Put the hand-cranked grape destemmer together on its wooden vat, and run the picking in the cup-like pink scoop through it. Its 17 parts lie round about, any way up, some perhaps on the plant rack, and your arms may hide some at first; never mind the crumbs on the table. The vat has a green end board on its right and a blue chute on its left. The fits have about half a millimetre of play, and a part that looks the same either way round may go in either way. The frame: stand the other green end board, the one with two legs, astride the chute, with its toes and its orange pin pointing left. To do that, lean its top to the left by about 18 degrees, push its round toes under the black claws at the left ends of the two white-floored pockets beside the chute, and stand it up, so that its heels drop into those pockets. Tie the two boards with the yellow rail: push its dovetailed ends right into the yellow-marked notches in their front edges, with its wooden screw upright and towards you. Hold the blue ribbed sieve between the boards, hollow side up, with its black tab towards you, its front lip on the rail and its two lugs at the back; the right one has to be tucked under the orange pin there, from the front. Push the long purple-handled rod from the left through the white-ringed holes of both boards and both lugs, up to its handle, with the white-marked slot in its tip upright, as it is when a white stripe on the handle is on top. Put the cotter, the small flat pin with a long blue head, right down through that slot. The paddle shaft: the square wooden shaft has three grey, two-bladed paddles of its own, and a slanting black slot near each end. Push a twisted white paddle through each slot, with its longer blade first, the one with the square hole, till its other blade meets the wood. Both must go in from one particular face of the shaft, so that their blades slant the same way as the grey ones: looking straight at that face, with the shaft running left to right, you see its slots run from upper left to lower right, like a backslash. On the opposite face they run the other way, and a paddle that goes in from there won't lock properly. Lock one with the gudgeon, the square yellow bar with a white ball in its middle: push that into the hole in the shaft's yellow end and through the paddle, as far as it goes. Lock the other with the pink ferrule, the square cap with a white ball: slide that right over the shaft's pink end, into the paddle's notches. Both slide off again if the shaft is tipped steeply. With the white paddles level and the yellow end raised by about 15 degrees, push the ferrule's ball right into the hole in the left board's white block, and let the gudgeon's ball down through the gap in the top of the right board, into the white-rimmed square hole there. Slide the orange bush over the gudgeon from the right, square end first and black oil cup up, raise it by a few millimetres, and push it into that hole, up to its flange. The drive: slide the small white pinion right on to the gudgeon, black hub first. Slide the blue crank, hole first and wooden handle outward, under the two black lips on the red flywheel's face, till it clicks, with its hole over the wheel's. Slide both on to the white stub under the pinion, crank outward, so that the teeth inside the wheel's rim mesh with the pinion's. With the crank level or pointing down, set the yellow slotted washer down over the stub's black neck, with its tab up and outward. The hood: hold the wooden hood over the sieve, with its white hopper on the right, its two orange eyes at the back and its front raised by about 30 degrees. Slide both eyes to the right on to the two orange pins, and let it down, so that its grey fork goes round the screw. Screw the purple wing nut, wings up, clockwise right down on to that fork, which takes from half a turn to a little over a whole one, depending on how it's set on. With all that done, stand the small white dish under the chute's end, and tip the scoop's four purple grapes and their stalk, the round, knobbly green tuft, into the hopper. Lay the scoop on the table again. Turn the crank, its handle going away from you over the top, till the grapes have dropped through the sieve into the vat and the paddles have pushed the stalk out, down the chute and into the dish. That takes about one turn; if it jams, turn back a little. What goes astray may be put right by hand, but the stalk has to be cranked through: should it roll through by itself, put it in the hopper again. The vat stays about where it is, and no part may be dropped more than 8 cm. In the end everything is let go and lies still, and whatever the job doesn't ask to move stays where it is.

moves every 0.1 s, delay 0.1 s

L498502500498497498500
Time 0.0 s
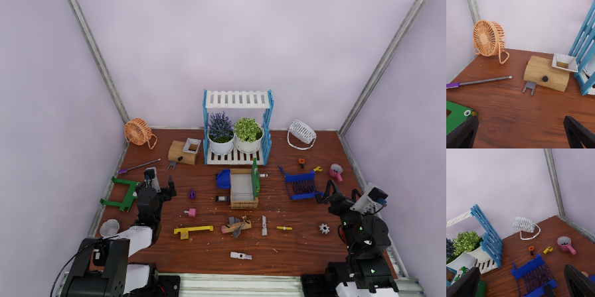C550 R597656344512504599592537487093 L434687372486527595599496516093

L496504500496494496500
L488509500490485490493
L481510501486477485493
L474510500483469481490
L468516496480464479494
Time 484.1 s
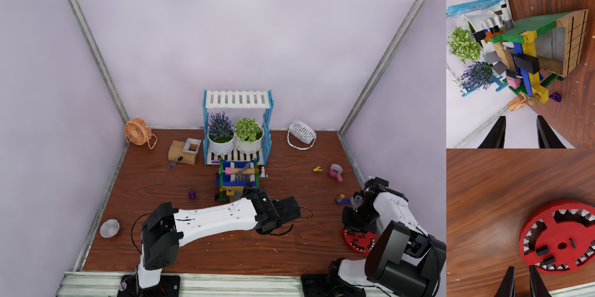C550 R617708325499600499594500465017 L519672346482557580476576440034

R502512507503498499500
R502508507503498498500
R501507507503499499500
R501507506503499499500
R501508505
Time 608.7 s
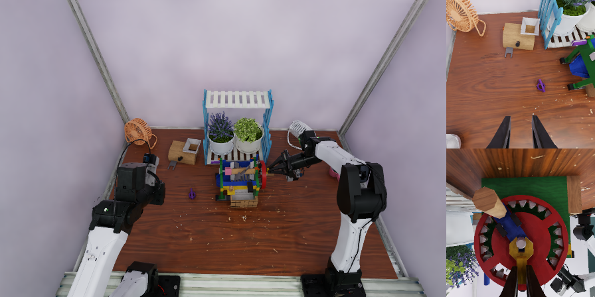C550 R543687376413548497504501400010 L444660349505570572600501492024

R504498500
R504498499
R504498499
R504498499
R503498499
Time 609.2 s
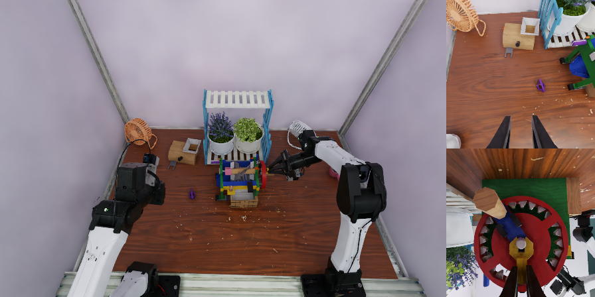C550 R543687376413550497504501400010 L444660349505570572600501492024

R503498499
R502498500
R502499500
R501499500
R501500500
R500501500
R500502500
R500503500
R500504500
R500505501
R500505501
R500506501
R500507501
R500507501
R500507501
R500507500
R500507501
R500506500
R500504501
R500503500
R500502500
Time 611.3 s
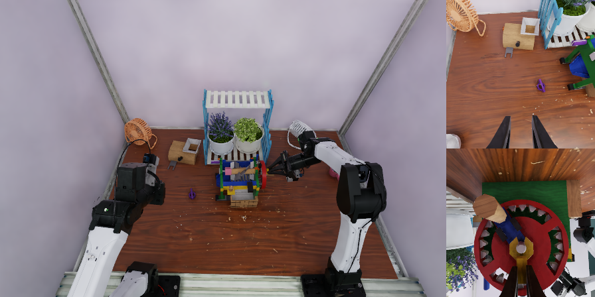C550 R543689376413550497504501400010 L444660349505570572600501492024

hold
hold
hold
R500501500501500500514
R500501500501500500511
R500500500501500500509
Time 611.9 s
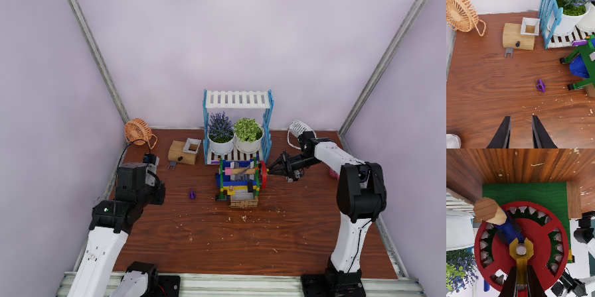C550 R543689376414550497504501400011 L444660349505570572600501492024

R496493501501499503500
R494491501502498504500
R494491501501498504500
R494491501501499504500
R495492501501499504500
R496495500500499503500
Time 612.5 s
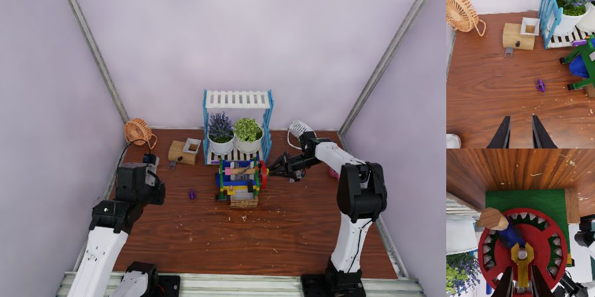C550 R545690376415553498503501400021 L444660349505570572600501492024

R497497500
R498498500
hold
hold
hold
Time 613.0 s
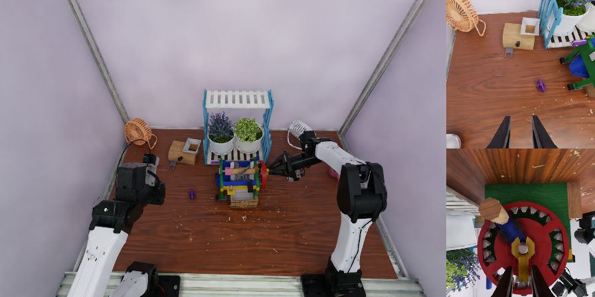C550 R544689376414551498503501400021 L444660349505570572600501492024

hold
hold
hold
R500502500
R500502500
R501502500
R500502500
R500502500
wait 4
R506498501 L500506507502503501500
R513495501 L500511513504505502500
R524488499503499497500 L499526531510512506500
R534482495506497494500 L499538546515518510500
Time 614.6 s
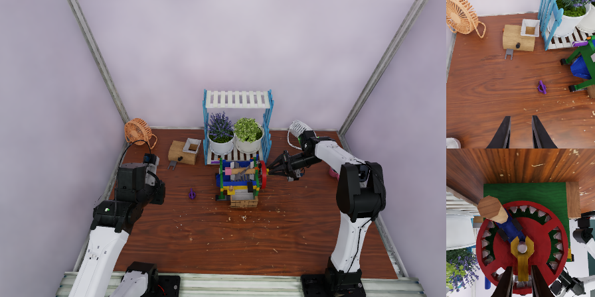C550 R545688376414551497505502400021 L444662351506568573599502490024

R534482487514490486500 L500544560521524512500
R529484478522483479500 L503540569527528514500
R524484471527478474500 L505532574532531514506
R524479470531476471500 L506523576536533515506
R525479471533475470500 L506516578540533515506
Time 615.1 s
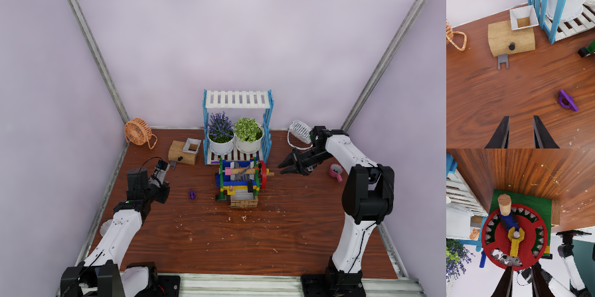C550 R555684374422562497516516403021 L442687367515564576594513470026

R527483472533476469500 L506515576541533515500
R529489473532476468500 L506514570540532515500
R530491476532477468500 L506508568540532515500
R531489480533477468500 L505493556537526513500
R531488483535477468500 L506489539531521511500
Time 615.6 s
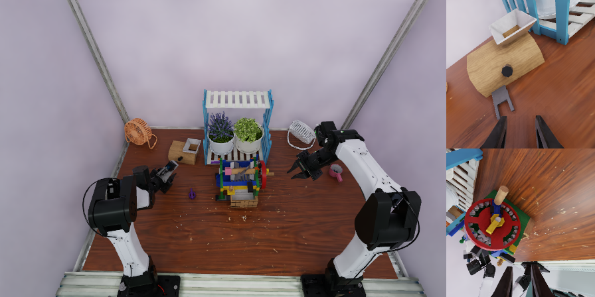C550 R563676363448585508556541428021 L442709396539541582574539445031

R531486486536477468500 L507487517521514507500
R531485488536477468500 L506490506513509505500
R531483490537478468500 L503495500507506502500
R531482492537478468500 L502499499503504501500
R531481493537478468500 L501502499501503500500
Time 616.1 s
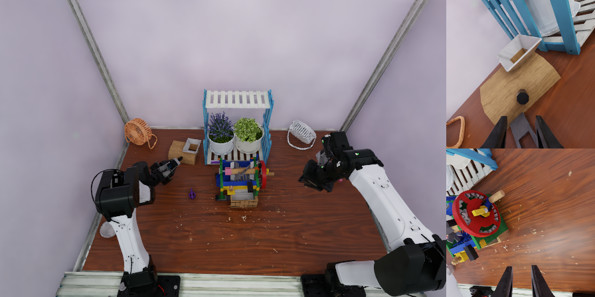C550 R571671354472590532586539467021 L444705403548526584563556446031

R530479495538479468500 L500503499
R529478496537480469500 L500503499
R528477497536481470500 L500504499
R523478501530485475500 L500503499
R519481505524490480500
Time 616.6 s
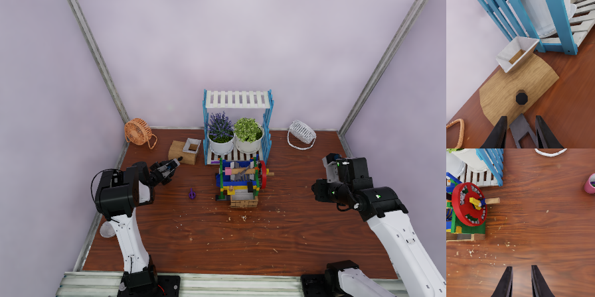C550 R579665346486578561599514506021 L444706403550526583562557445031

R514486509516495487500
R511490510512499492500
R509492509509501495500
R508493508508502497500
R508493508507503497500
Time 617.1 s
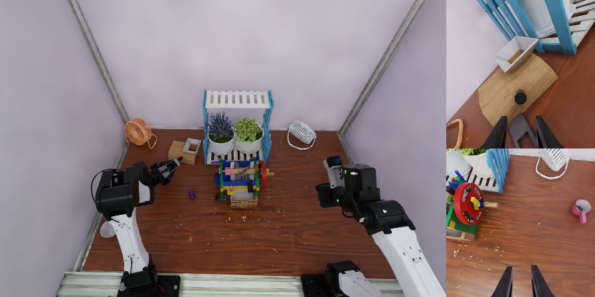C550 R581663346488572568599501517021 L444706403550526583562557445031

R508493508507504498500
R506493507506503498500
R504494505505502499500
R502495503503501500500
R501498501
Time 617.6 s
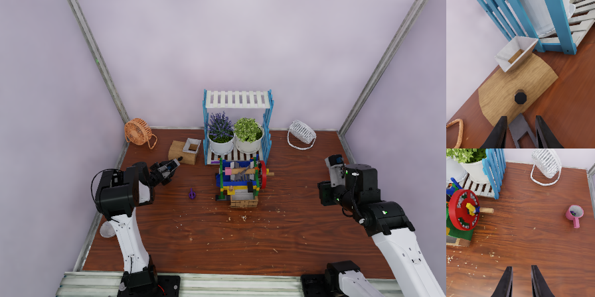C550 R583661348491569572599498515021 L444706403550526583562557445031

hold
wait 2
L502500502
L505501504
L506502506
L507503507
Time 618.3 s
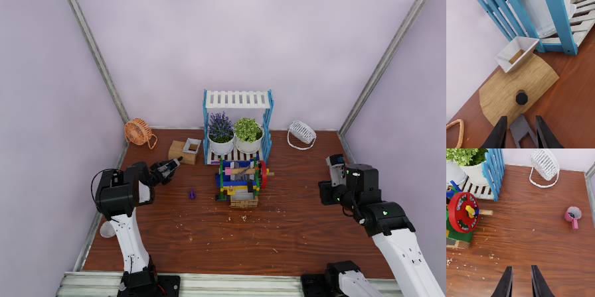C550 R583661349491568573599498514021 L444706403550526583562557445031

L507503508
L508503509
L507503509
L506504509
L505503507
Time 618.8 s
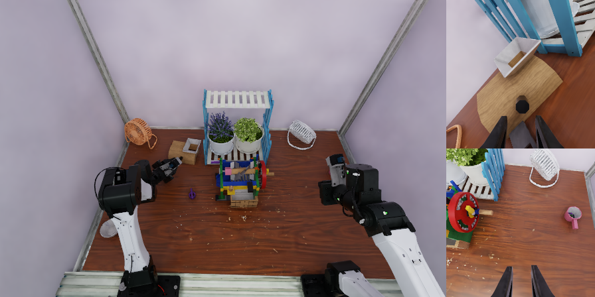C550 R583661349491568573599498514021 L446706406550525583561558445031

L505503507
L506504507
L507505508
L506505506
L506505506
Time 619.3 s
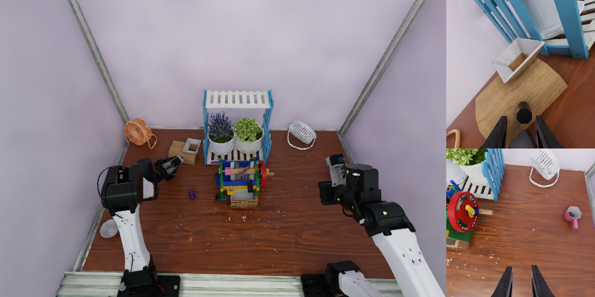C550 R583661349491568573599498514021 L448707409550525583561558446031

L505505506
L505505506
L505505505
L505505504
L504504502
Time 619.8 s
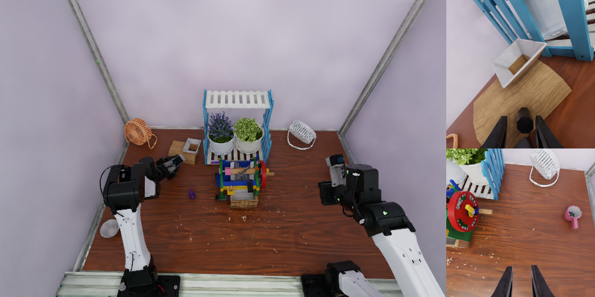C550 R583661348491568573599498514021 L449707410550525583561558446031

L503504501497499499500
L503504501497499499500
L502504501497499499500
L502504501
L502504500
L502504500
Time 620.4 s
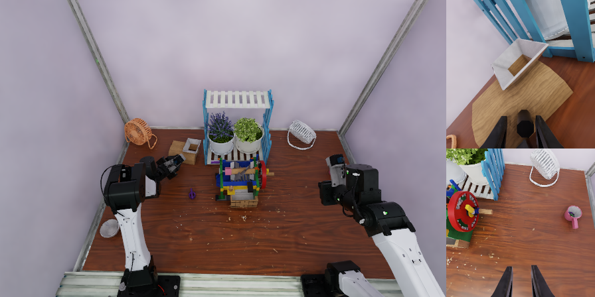C550 R583661348491568573599498514021 L449708411550525583561558446031

L501503500
hold
hold
hold
hold
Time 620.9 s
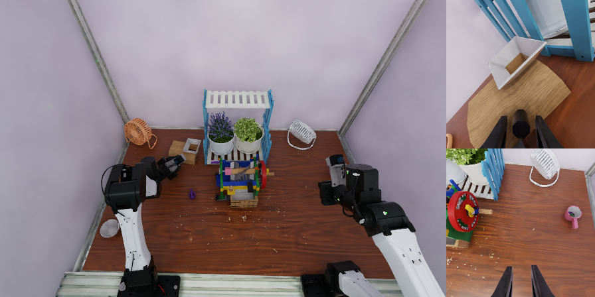C550 R583661348491568573599498514021 L449709411549526583562556445031

hold
L500499500501500500469
L500499500501500500469
L500500500500500500486
L500499499500500500486
L500499499500500500486
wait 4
R496503507498499502500 L500492499
R492507514496498504500 L500486499
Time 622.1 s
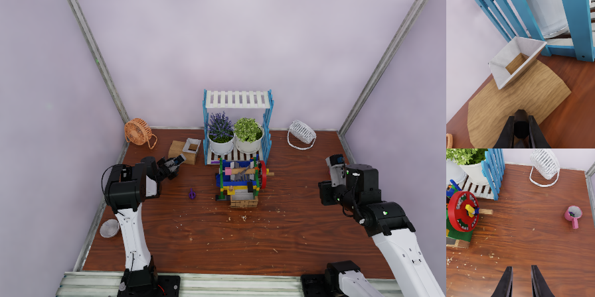C550 R583661348491568573599498514021 L449709411549526583562556445016

R481516532492494510500 L495470491
R471523548488491515500 L489455484498499499490
R462526561486489520500 L481440468497499499490
R457525566487488524500 L474432458496500498490
R454522566488487526500 L476435448493501498490
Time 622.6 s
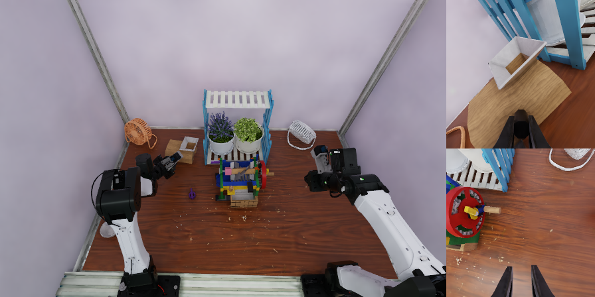C550 R576674363477580555597514520021 L446697406548529583564553444016

R453518566489487527500 L485443444489502497490
R452518563488487526500 L506451442484503497490
R452521558486487525500 L521457441479503496490
R461516541488489521500 L534458443474501496490
R469511524490491517500 L540454446472499497490
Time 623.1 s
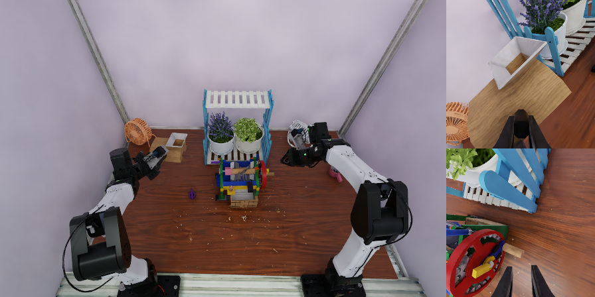C550 R560687391448578535585545527021 L442671387546538580567545441016

R480504504492494511500 L543454449471496498490
R486499497495496507500 L542459449470493498490
R491499494496497504500 L545473457470491500490
R493502494496498503500 L548482466472490501490
R494502495496498502500 L554493481477489503490
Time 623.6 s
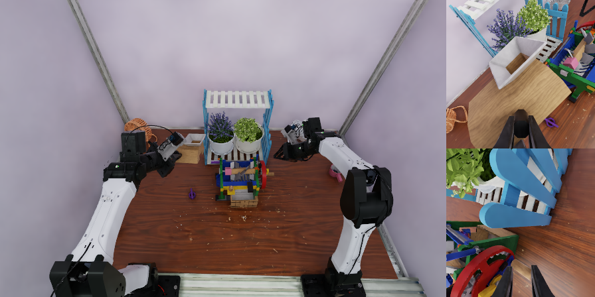C550 R555688396439574528579555529021 L464650372548558566566526430016

R494503496497498502500 L557500496481488505490
R496503497497499502500 L560504507484487506490
R497504497 L561502514488486507490
R498503498 L561496517492486506490
R499502499 L562492517493487506490
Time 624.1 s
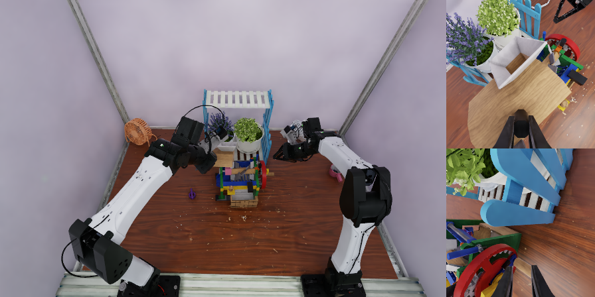C550 R555688395437573526577557528021 L492651370542574552567514427016

R499501499 L543498517493489505490
L525507517491490504490
L502517514490492503490
L492519516491493503490
L490514511494495501490
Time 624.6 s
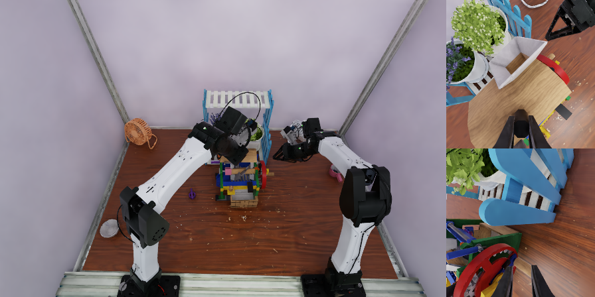C550 R554689395437573525577557528021 L514654377534582546571510430016

L494507508496497500490
L498499504
L500496502
L500495502
L500494502
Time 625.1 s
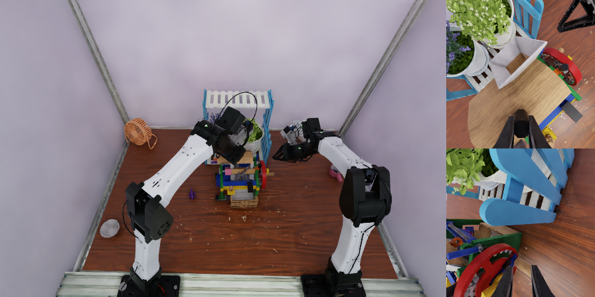C550 R554689395437573525577557527021 L511660380529586542574508433016

L500495502
L500494503
L500495503
L500497502
hold
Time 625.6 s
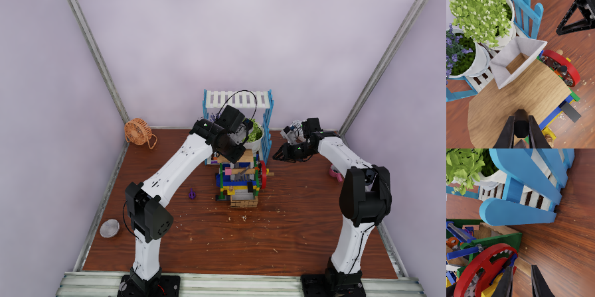C550 R554689395437573525577557527021 L512658380530585543574507433016

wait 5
L501502499
L503503498500501500490
L503503498
L503504498
L503505498
L503505498
L503504499
L503502499
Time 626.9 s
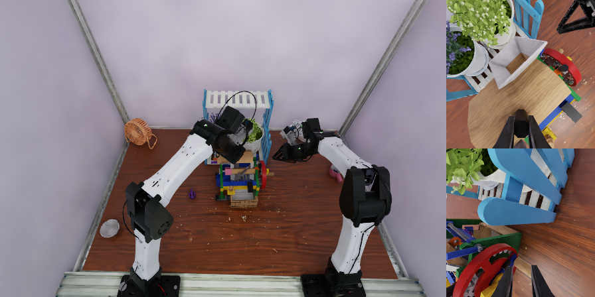C550 R554689395437573525577557527021 L511660380530586542574507433016

L503501499
L503501499
L503500499
L504499499
L503499499
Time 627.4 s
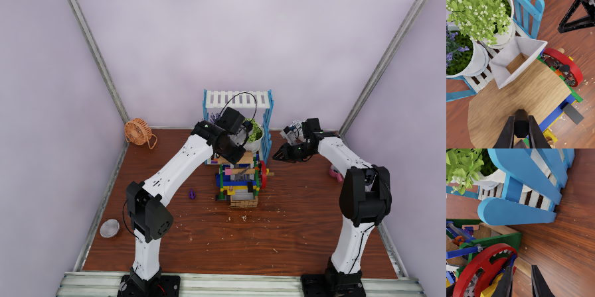C550 R554689395437573525577557527021 L512661381530586542574507433016

L503499499
L503499498
L503499498
L503499498
L502499498
L501499498
L501499498
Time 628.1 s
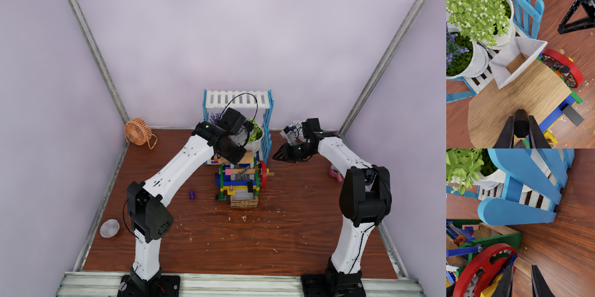C550 R554689395437573525577557527021 L512661381529585543574508434016

L501498499
L501499499
hold
L501498499
hold
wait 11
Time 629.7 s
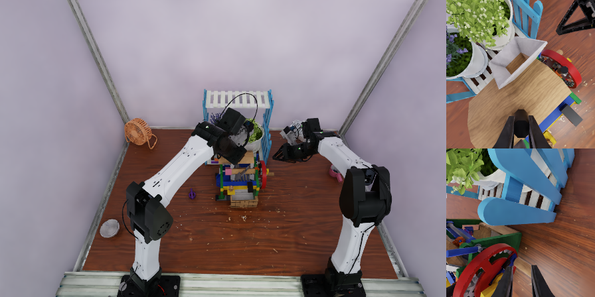C550 R554689395437573525577557527021 L513661380530585543574507433016

L499499500
L499499500
L499499500
L499499500
L500500501
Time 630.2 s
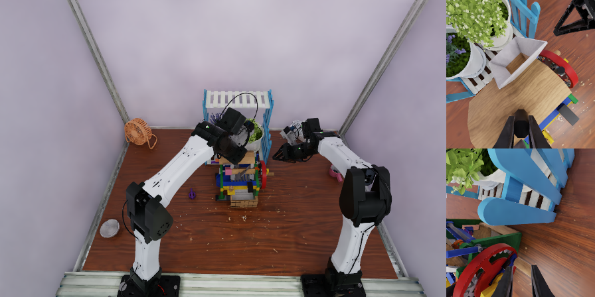C550 R554689395437573525577557527021 L513660380531585542574506433016

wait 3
L500501502
L500501502
L500501502
L500501502
L500502503
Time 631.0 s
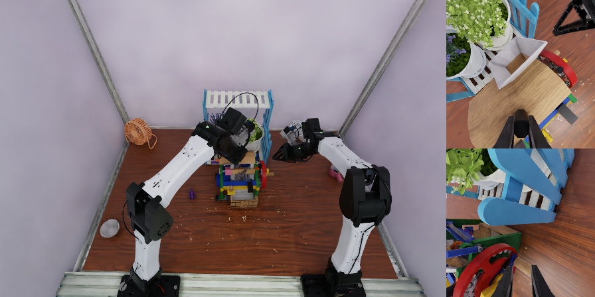C550 R554689395437573525577557527021 L513660379531585542574506433016

L499502503
L500502502
L500502502
L500502502
L500502502
L500501502
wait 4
L500501501
hold
hold
L501501501
L501501501
hold
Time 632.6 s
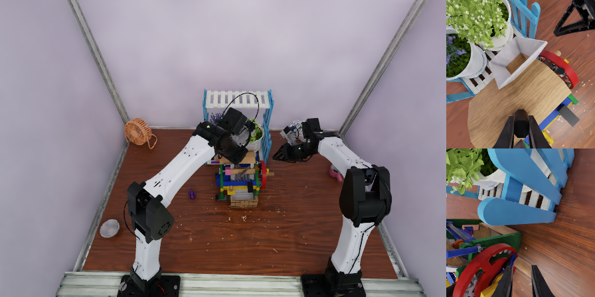C550 R554689395437573525577557527021 L514660380530585543574507433016

L499500501
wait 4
L500500500
L501500500
hold
L501500499
L501499499
hold
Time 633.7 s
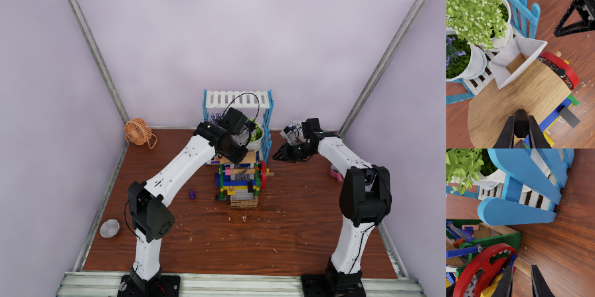C550 R554689395437573525577557527021 L514660380531585543574507433016

L501499500
hold
L501500499
L502500499
L503500499
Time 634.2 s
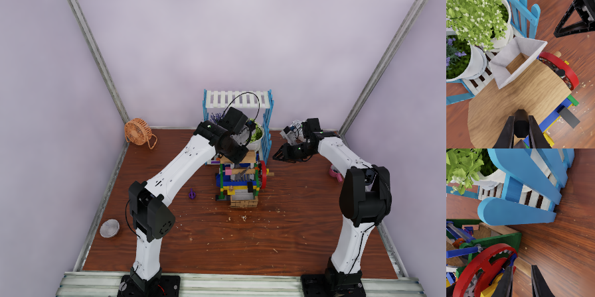C550 R554689395437573525577557527021 L514660381530585543574507433016

L503500499
L503500499
L503500499
L503500499
L503500499
L503500500
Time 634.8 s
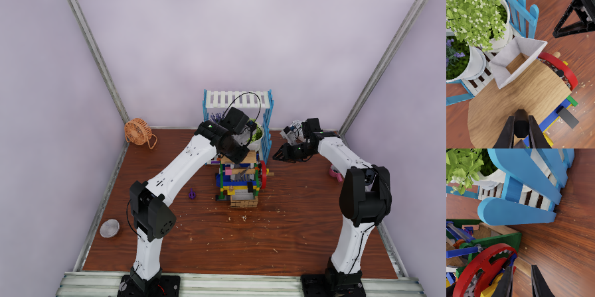C550 R554689395437573525577557527021 L515660380530585543574507433016

L503500500
L503500500
L502500500
hold
hold
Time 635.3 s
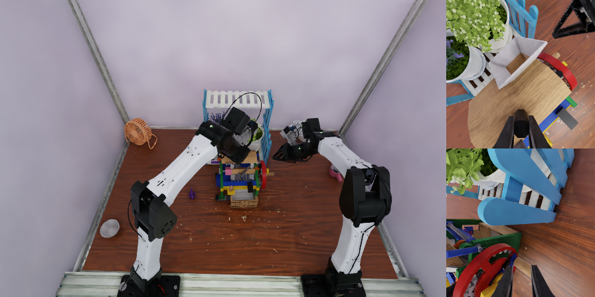C550 R554689395437573525577557527021 L515660380530585543574507433016

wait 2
L502501499502500501490
L504501498503500501490
L504502497504500501490
L502503497505500500490
L500503497505500500490
L500503496506501500490
L500503496506501500490
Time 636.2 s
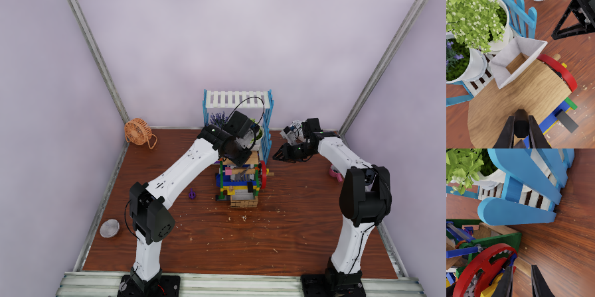C550 R554689395437573525577557527021 L517661379529584547574511434016

L500503496506501500490
L500503497505501500490
L500503497506501500490
L500503496506501500490
L500503496506501500490
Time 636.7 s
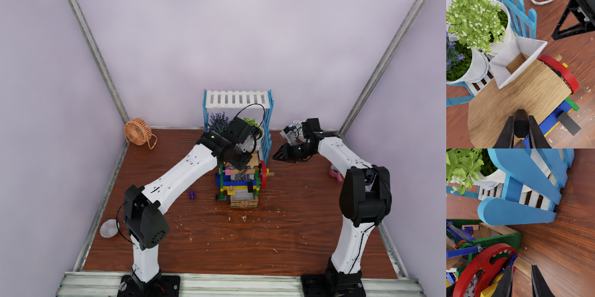C550 R554689395437573525577557527021 L517661378529581551574514435016

L500503497506501500490
L500503497506501500490
L500504496507501500490
L500504496507501500490
L500504496507501500490
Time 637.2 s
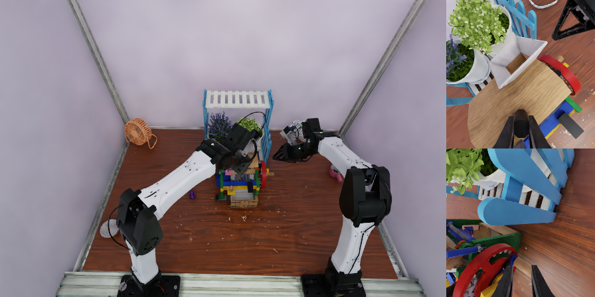C550 R554689395437573525577557527021 L517662377529577557575519436016

L500504497506501500490
L500503497506501500490
L500504497506501500490
L500503497505501500490
L500503498505501500490
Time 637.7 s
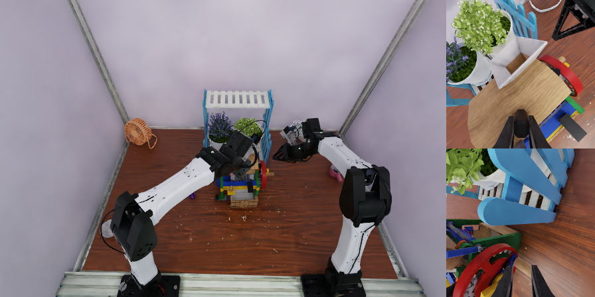C550 R554689395437573525577557527021 L517663375528573562575524438016

L500502499503501500490
hold
hold
hold
hold
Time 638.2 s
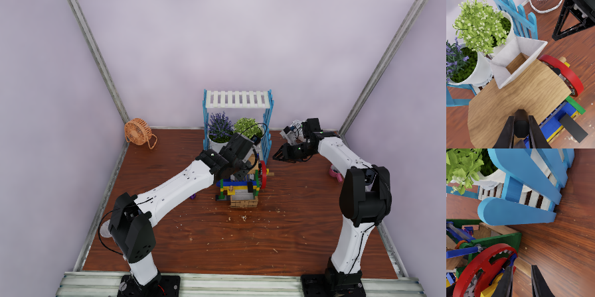C550 R554689395437573525577557527021 L517663375528572563574525438016

hold
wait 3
L499501499
L498501499502500500490
L498502497503500500490
L498503497504500500490
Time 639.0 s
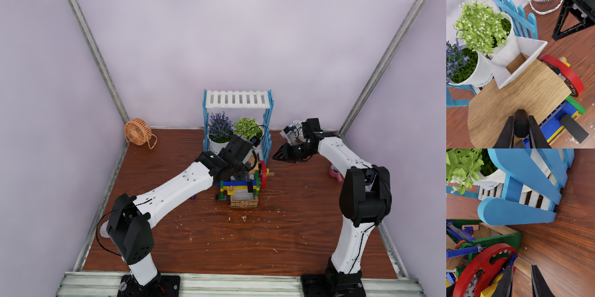C550 R554689395437573525577557527021 L517664375529571565574526438016

L498503497505500500490
L498503496505499500490
L498503496505499500490
L498503497505499500490
L498503497505500500490
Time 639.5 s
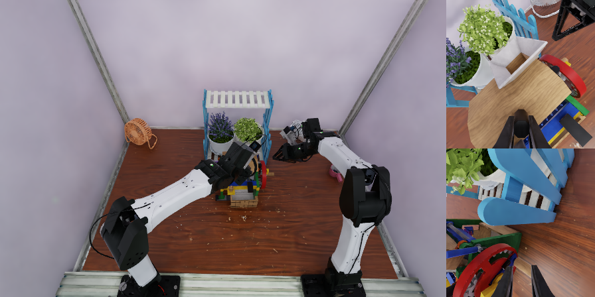C550 R554689395437573525577557527021 L517665373529566570574531441016

L498503497505500500490
L498503497505500500490
L498503496505500500490
L498503497505499500490
L498503497505499500490
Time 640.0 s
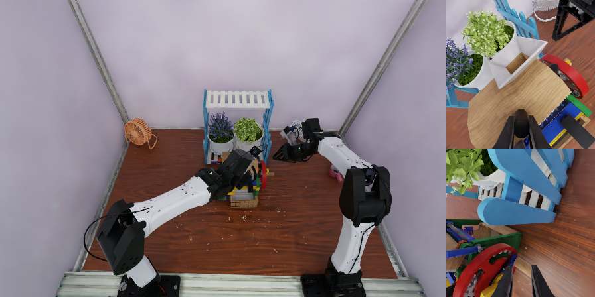C550 R554689395437573525577557527021 L517667372529560575574535443016

L498504497505500500490
L498504496506500500490
L498504497506500500490
L498503497505500500490
L498502498504500500490
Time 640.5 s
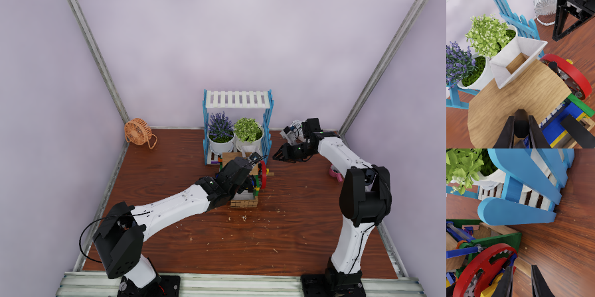C550 R554689395437573525577557527021 L517668370528554579574540446016

L498501498
L498500499
L498500499
L498499499
L498499499
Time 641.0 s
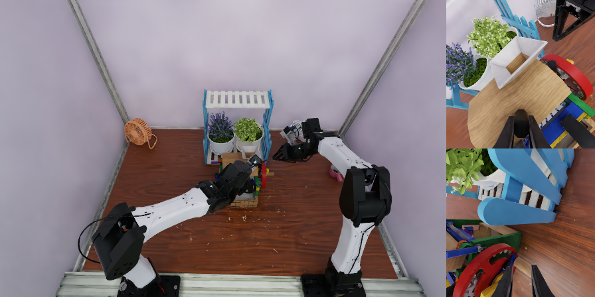C550 R554689395437573525577557527021 L517669370528551581574542448016

L498499499
L498499499
L498499499
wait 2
L499500499
hold
L499501498501500500490
L500502498502500500490
L499503498503500500490
L499504498504500500490
L499504498504499500490
L500500500500500500490
